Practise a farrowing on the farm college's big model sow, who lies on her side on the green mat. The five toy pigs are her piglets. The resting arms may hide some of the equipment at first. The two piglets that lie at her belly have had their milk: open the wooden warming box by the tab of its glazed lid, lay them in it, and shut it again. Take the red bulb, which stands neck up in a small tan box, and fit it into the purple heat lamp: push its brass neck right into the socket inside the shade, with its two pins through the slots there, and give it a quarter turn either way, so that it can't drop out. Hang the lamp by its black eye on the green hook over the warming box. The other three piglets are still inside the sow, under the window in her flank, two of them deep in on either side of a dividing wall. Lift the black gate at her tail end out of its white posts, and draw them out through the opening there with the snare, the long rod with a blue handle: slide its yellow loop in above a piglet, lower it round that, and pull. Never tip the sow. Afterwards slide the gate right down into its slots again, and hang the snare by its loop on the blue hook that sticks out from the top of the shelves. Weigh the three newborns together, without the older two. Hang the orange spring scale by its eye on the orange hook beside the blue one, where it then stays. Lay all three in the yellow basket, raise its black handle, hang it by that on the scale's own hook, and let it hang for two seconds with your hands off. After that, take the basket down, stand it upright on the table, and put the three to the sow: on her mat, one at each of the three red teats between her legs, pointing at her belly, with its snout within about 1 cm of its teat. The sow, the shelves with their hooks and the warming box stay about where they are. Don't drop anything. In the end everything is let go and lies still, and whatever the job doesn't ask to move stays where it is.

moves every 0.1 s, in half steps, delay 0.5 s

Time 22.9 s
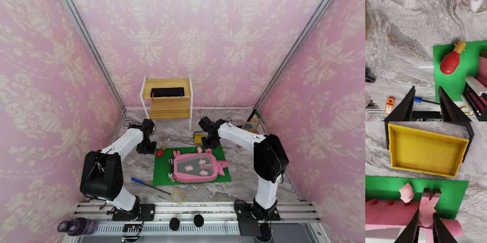C551 R543685342499600509600500509022 L447682332497600505600504495045

R565460527527498503500 L448476509531494504500
R567464524530496503500 L447480508531496504500
R581468515530496503500 L438482500533492506500
R563466517527496503500 L452478505528496505500
R559464522528494505500 L458478510530498506500
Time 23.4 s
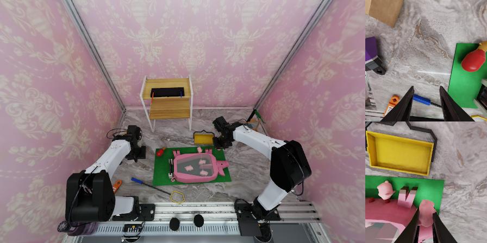C551 R558683343498598518600501509022 L434682327494598517600504508049

R562466522530494506500 L457484512530498503500
R574470514530494506500 L448490503530494503500
R559468516527496503500 L461484510528498505500
R554466518530492503500 L464482516527502506500
R559468516531490504500 L465484517529502507500
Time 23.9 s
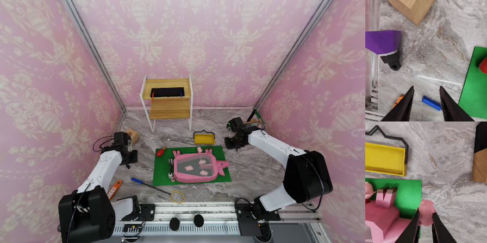C551 R573681343498596528600500508021 L423682323490596528598505517049

R575470510533492506500 L455488510529498507500
R560468515530494503500 L465486514526500508500
R553466519531490502500 L467482518526502508500
R557466518533488503500 L465482520527502509500
R573468513535490503500 L461484513527500509500
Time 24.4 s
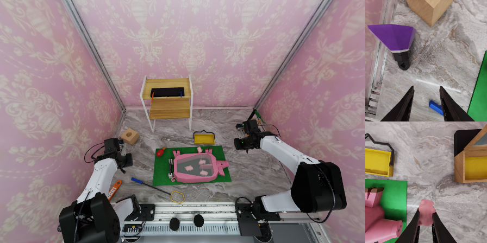C551 R587680343496593536600500509021 L416684320489593535597503525049

R583468511537492501500 L461484513526500508500
R577466517537490501500 L462482517526502510500
R560464520535488500500 L468478520524504509500
R558470532533488500500 L474480519523504510500
R555484540530486500500 L475480518522504509500
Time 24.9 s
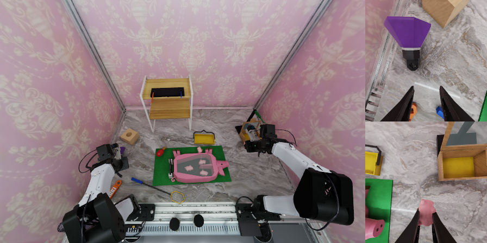C551 R602680341494589546600502508021 L409687318487590541595500531049

R554496550524488500500 L480478519519504509500
R553492560524490498500 L484476520516506509500
R539474561525492496500 L488474522515506511500
R535466562527494495500 L489476520513506509500
R532468557524496495500 L489476517513506509500
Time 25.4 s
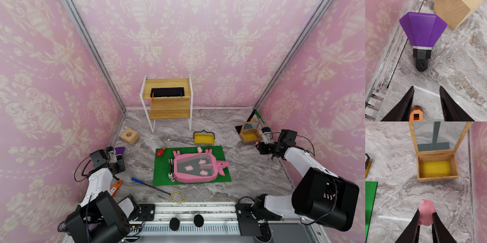C551 R618679341493582557600503508021 L404689316485588546594498535049

R530472555521496495500 L489476517512506508500
R524472544518498495500 L489478517512506508500
R523470540517498497500 L489476517512506508500
R523468537517498497500 L489478517510504510500
R524472539517498497500 L489478517510504510500
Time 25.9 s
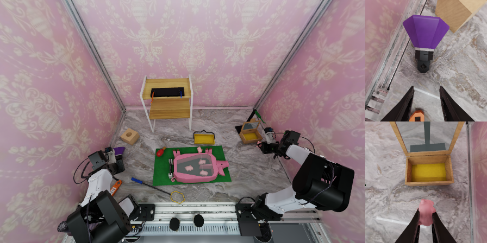C551 R625684346489579560599505511021 L403689317484586548594498535049

R523474537517498497500 L489478517510504510500
R523474537514498497500 L489478517510504510500
R524472539514498497500 L488478516510504510500
R523470535514500497500 L488476516510504510500
R518470528514500497500 L488478516510504510500
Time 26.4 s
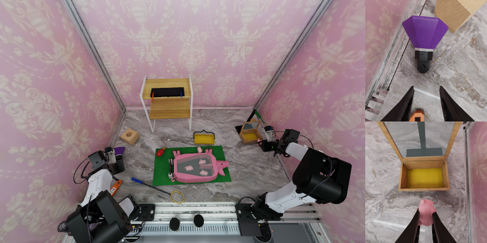C551 R627686350489578562599504512021 L403689317485586548594497534049

R514470524514500497500 L489478517510504510500
R512470522514500497500 L489478517510504510500
R512470522513500498500 L489478517510504510500
R511472521513500498500 L488478516510504510500
R512472519513500498500 L488478516510504510500
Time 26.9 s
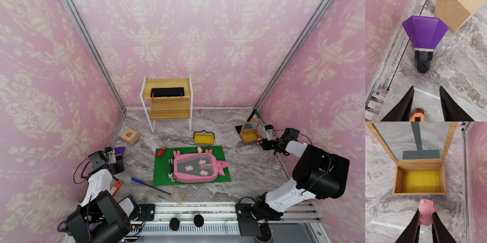C551 R629687353489578562599504513021 L403689317485586548594497534049

R512472519513500498500 L489478515510504510500
R511472518513500498500 L492480514509504508500
R511472518511500500500 L493480513509504508500
R511472518511500500500 L493480513509504508500
R509472519511500500500 L492480512509504508500
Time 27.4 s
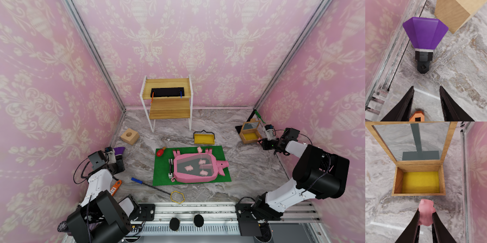C551 R629686354490577563599503513021 L403689317484586549594498534049

R509472519511498500500 L492482512507504507500
R509472519511498500500 L492482512507504507500
R509472519511500500500 L495482512509504505500
R511472518511500500500 L495482512509504505500
R511472518513500498500 L495482512509504505500
R511472518511500500500 L495482512507504507500
R509472519511500500500 L495482512507504507500
R511472518511500500500 L493482510507502507500
R509472519511500500500 L493484510507502504500
R511472518511500500500 L493486510507502504500
R511472518511500500500 L495486509506502505500
R509472519511500500500 L495486509506502505500
R509472519511500500500 L495486509506502505500
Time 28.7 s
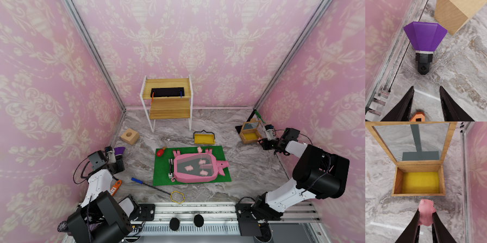C551 R630686354490577563599503513021 L403688318484585550594498534049

R509472519511500500500 L495486509506502505500
R509472519511500500500 L495486509506502505500
R509472519511500500500 L495486509506502505500
R509474517510500498500 L495486509506502505500
R508480512510500498500 L496488507504502504500
R505488507 L497492506
R502492504 L497496503
R501494501 L497496503
R500494500 L499496504
R500496500 L499496504
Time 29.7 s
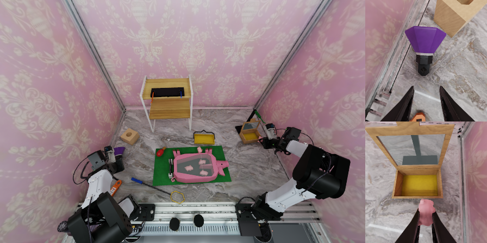C551 R630684355490575565599502513021 L403687318483584552594499533049

R500496500 L499496504
R500496500 L497496503
R500496500 L497496503
R500496500 L497496503
R500496500 L499496504
L499496504
R499498510 L499496504
R497498521 L497496503
R495498541499500499500 L497496503
R495500561 L499496504
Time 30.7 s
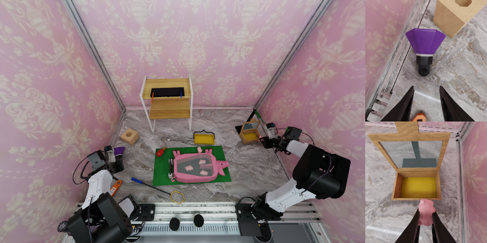C551 R631683356490574567599502513021 L402687318482584552595500533049

R490512564497498497500 L497496503
R489522556 L497496503
R496534540496502496500 L497496503
R500538533496504496500 L497496503
R501536525498504496500 L497496503
R502532524500504494500 L497496503
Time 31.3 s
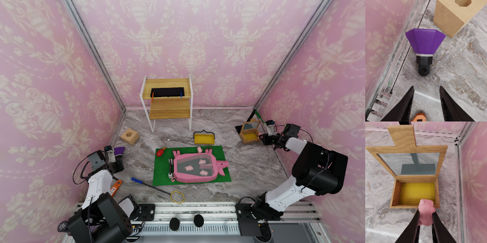C551 R631682362489573568599502514021 L402687318483584552595500533049

R501524523500502494500 L497496503
R501520520
R501514514498502496514
R502508513500502494514
R502504510500502494509
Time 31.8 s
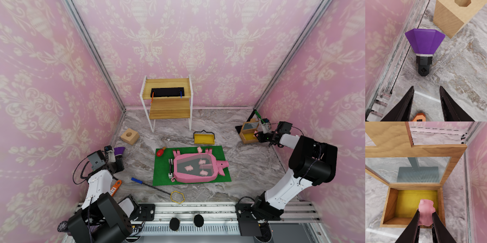C551 R629688369488574567599503515021 L402687319483584552595499532049

R500506508
R499508507
R497508506
R499496499
R500482492
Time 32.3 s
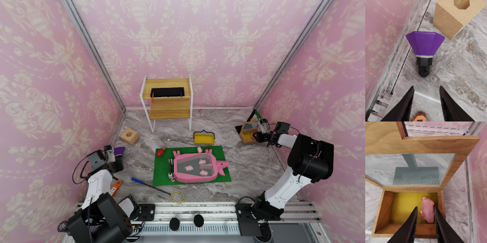C551 R630690370489573567599502514034 L402686319482583553595500532049

R502462469
R505440447
R504432428
R502446409
R492472400492498500500
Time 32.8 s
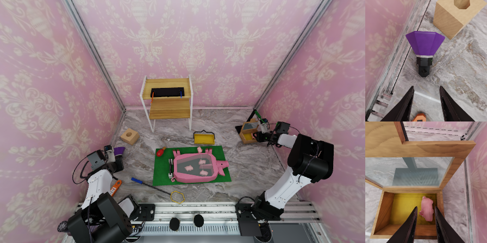C551 R630690371489573568599502514034 L402686319482583552595500532049

R484494423489494503500
R463472422487494505500
R444446416489492506500
R414430407482492508500
R395428411478494509500
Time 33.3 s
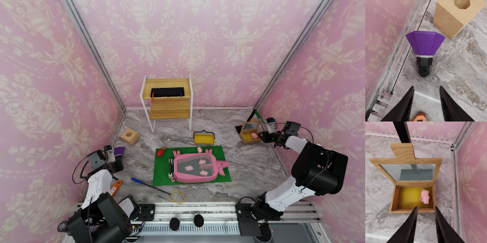C551 R632678362493571570599499512034 L402686319482583552595500532049

R387468434468494511500
R386498452461496513500
R400512467459500509500
R439512471468506505500
R444510478470508503507
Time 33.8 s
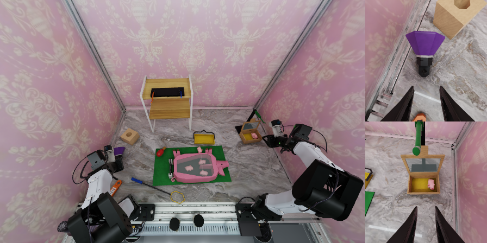C551 R626666349491573568599500513034 L402686319483583552595500532049

R440508485470508500507
R420508492467504500500
R439510492472504498500
R446518488470508497500
R441522487469508496500
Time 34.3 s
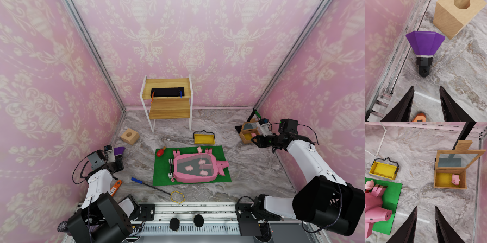C551 R605663343481582555598510519036 L402686319483583552595500532049

R423520489467506497500
R442516489474506495500
R446518488476508494505
R443520488476508491505
R427524490473504491500
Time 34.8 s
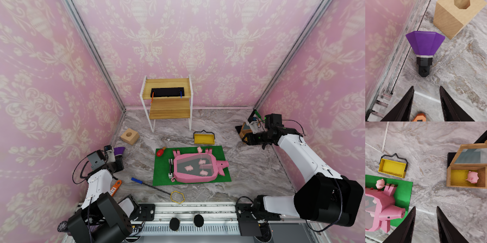C551 R591663344479588543597514519041 L402686319483583552595500532049

R446522491478504491500
R450524486478506488500
R447526486480506487500
R430528490478504485500
R453524489483504487500
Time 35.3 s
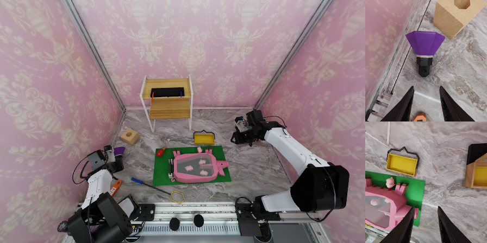C551 R575666344478593530597517518045 L402686319483583552595500532049

R457528487485506484500
R454528488487506482500
R446530491487502482500
R437536488485500481500
R441540487485502478500
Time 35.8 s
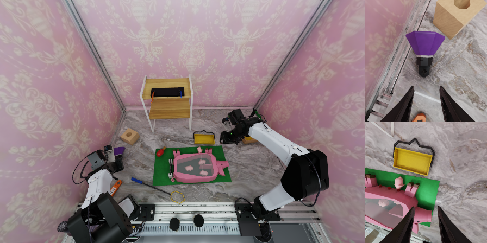C551 R560670344479596519597517518045 L402686319483583552595500532049

R460530487489504479500
R460530487489504479500
R467528489489504479500
R474524492491502481500
R477526487491500481500
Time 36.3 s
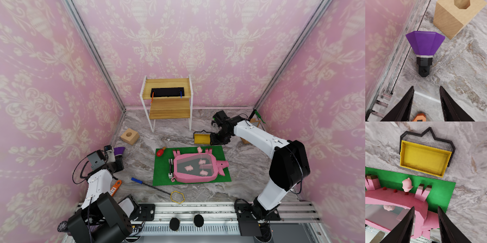C551 R547676344484598512597514518045 L402686319483583552595500532049

R484524485492502479500
R485520486494500480500
R494516486494500483500
R499516486494500483500
R501514487494500483500
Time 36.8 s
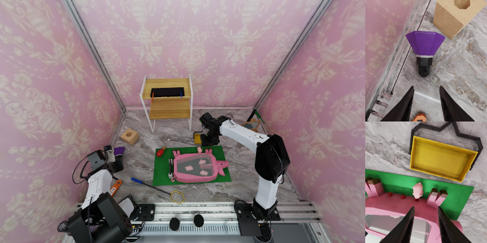C551 R536680344488599507598510517045 L402686319483583552595500532049

R497516489495500482500
R497518486494498483500
R502514486495498485500
R505514486495498485500
R504512487497498483500
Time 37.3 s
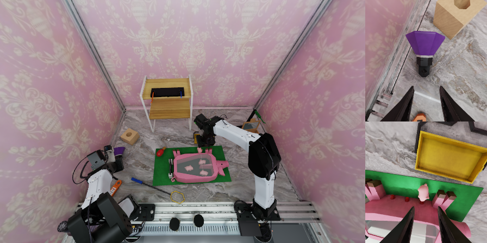C551 R531683344491600505598508516045 L402686319483583552595500532049

R502512489497498483500
R505512488495498485500
R512512487497498486500
R515510487497498486500
R515510487497498486500
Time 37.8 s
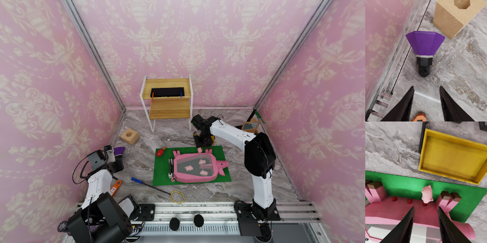C551 R528684343493600503598507516045 L402686319483583552595500532049

R515510487497498486500
R515510487497498486500
R515510487497498486500
R515510487497498486500
R514508488498500487500
R510506493498500490500
R507504495
R504502498
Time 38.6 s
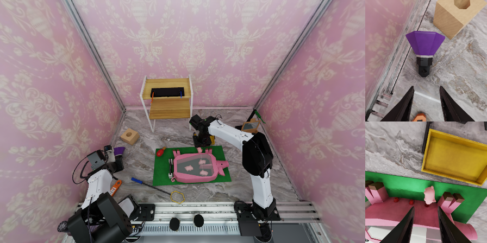C551 R527685343494600503598506517045 L402686319483583552595500532049

hold
hold
hold
hold
R500512503499504499500
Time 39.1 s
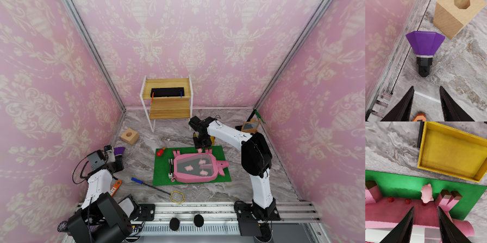C551 R528685342499600502599501517045 L402686319483583552595500532049

R500522506497508500500
R500534506497510500500
R500540508499510501500
R500542508500508503500
R503546506499506501500
R504544501
R504540501
R506532500
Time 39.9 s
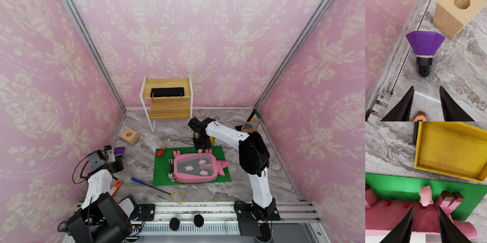C551 R528689342501600500599499514045 L402686319483583552595499532049

R504528501
R507522501500502503495
R506518500499502501495
R507516498499502501495
R506512500499502501495
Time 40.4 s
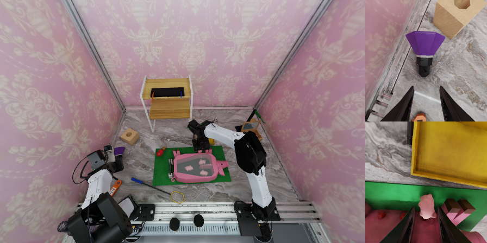C551 R528695343501600500599499512045 L402686319483583552595499532049

R507510498499502501495
R508510497497502500495
R508510497497502500495
R508510497497502500495
R508512497497502500495
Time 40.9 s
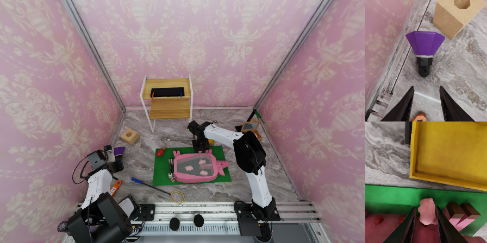C551 R528697343500600501599500512039 L402686319483583552595499532049

R508510497497502500495
R508510497497502500495
R506510497499502501495
R506510497499502501495
R506510497497502500495
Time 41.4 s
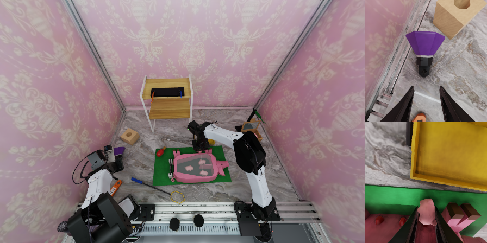C551 R527697343500600501599500512030 L402686319483583552595499532049

R506506497497502500495
R506506497497502500495
R506506497497502500495
R507506498497502500495
R507506498497502500495
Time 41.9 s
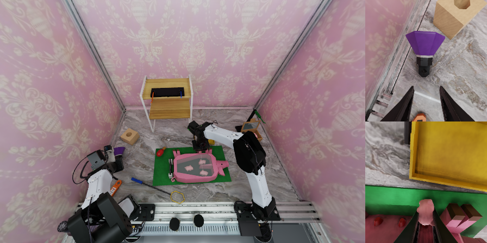C551 R528697343500600501599500512022 L402686319483583552595499532049

R504506496497500500509
R504492496
R504478496
R506450497
R504422498
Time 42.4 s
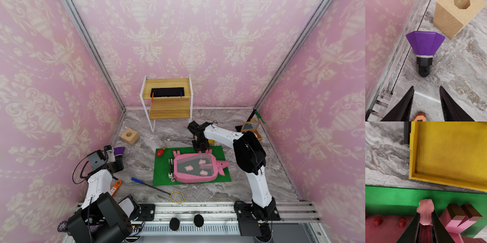C551 R528697343500600501599500512018 L402686319483583552595499532049

R517398502503500503500
R535386500507500504500
R564400502514500505500
R582416508523498505500
R592442509524496503500
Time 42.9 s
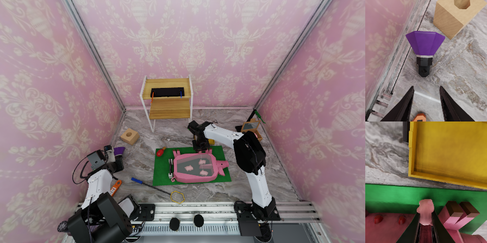C551 R528695343501600500599499512019 L402686319483583552595499532049

R591464516527494503500
R589474525530492503500
R587476529533492506500
R558472529530492506500
R555470532533492506500
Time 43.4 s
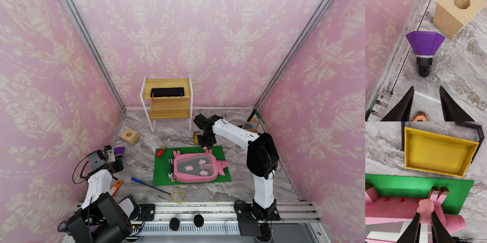C551 R537681342500600504600500509019 L402686319483583552595499532049

R561472532533490506500
R579476527534490504500
R562472527528492505500
R558470532531492504500
R558474532533490506500
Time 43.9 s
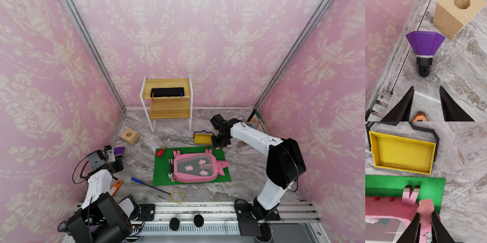C551 R555680343499599514600499508019 L402686319483583552595499532049

R575478525533490506500
R558476526528492505500
R554474531531490504500
R554476531533486506500
R563480526534488507500
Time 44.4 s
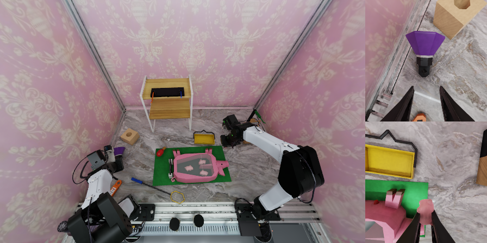C551 R568680345498597525600499509019 L402686319483583552595499532049

R576480530536490506500
R572478534540488504500
R555478532537486504500
R556478533538484503500
R562476536540484504500
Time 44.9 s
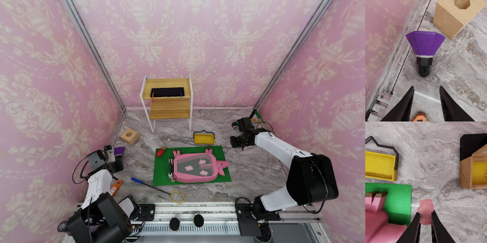C551 R583681347498594535600499509019 L402686319483583552595499532049

R544474532534486502500
R544474532534486502500
R537478531533484500500
R528482526528486502500
R533486523524490500500
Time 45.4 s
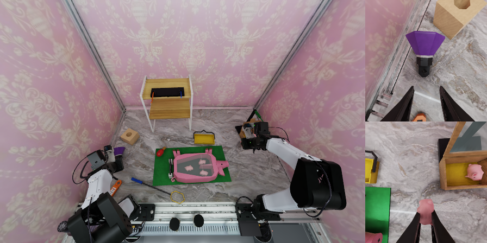C551 R599683348496589546600501508019 L402686319483583552595499532049

R525488523524488500500
R525488520521488501500
R516488515518490501500
R512486517517490499500
R508486515517490499500
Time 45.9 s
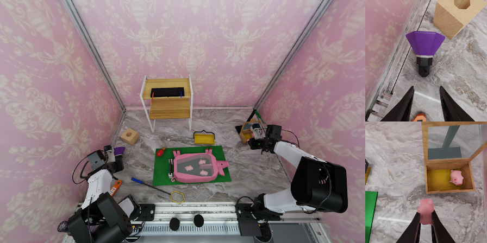C551 R610683350494583556600501509019 L402686319483583552595499532049

R513488515517492499500
R515490514517492499500
R513490512517492499500
R513490512517492499500
R509488511514492499500
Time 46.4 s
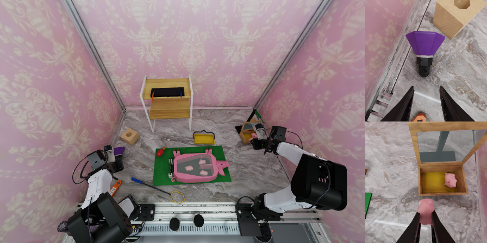C551 R614683352493580560599501511019 L402686319483583552595499532049

R503486511514492499500
R498484511513492498500
R498484511511492500500
R498484511511492500500
R499486510511494500500
